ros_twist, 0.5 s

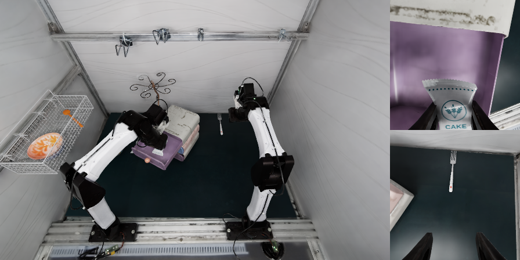R 462 -275 275, 53 4 -85, 7 -100 0, 57. L 317 99 248, 26 -14 -95, -40 -92 3, 36. Camera -123 -55 892, 63 -1 -77, -1 -100 0

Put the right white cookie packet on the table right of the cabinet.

right_twist: {linear: {x: 0.000, y: 0.000, z: 0.000}, angular: {x: 0.00, y: 0.00, z: 0.00}}
right_gripper: {position: 0.056}
left_twist: {linear: {x: -0.077, y: -0.111, z: 0.016}, angular: {x: -0.03, y: -0.03, z: -0.04}}
left_gripper: {position: 0.034}
